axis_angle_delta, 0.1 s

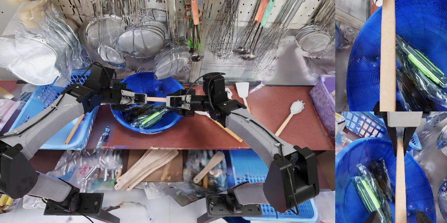R 322 -57 237, 33 86 -40, 80 -3 60, 45. L 354 83 214, 45 -59 -67, -80 6 -59, 14. Camera -119 -38 825, 56 -1 -83, 1 -100 2

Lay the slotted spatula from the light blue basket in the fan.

right position: 2.3 2.3 -2.4; rotation: 0.27 0.28 -0.92 2.7; gripper: 4.5
left position: -0.1 -0.1 0.7; rotation: -0.33 -0.86 -0.39 0.9; gripper: 0.0
